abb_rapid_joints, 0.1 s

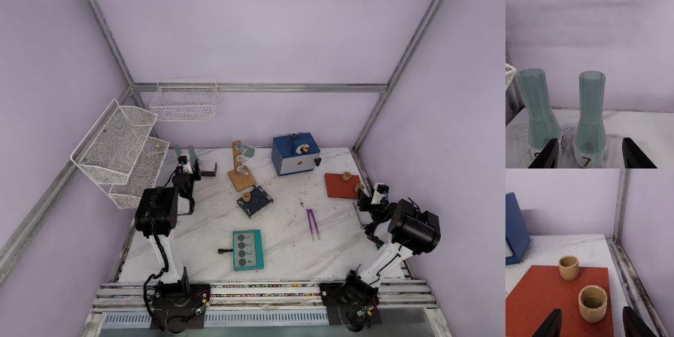R joints -38 110 28 72 -36 -5, 388 -470 88, 99 -2 -15, -2 -100 0, 54. L joints 4 116 47 68 0 1, 520 334 141, 100 5 -1, 5 -100 0, 52. Camera -120 54 882, 63 -1 -78, -1 -100 1
T_ROB_R: MoveAbsJ [-37.9,109.6,27.8,72.0,-36.0,-5.2], vmax, fine, tool0;
T_ROB_R: g_MoveTo 53.5;
T_ROB_L: MoveAbsJ [3.9,116.3,47.2,68.4,0.4,0.6], vmax, fine, tool0;
T_ROB_L: g_MoveTo 52.0;

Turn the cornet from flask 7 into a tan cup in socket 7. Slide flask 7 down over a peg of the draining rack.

T_ROB_R: MoveAbsJ [-37.9,109.7,27.8,72.0,-36.0,-5.3], vmax, fine, tool0;
T_ROB_R: g_MoveTo 54.1;
T_ROB_L: MoveAbsJ [4.0,116.6,47.1,69.8,0.8,0.4], vmax, fine, tool0;
T_ROB_L: g_MoveTo 52.2;
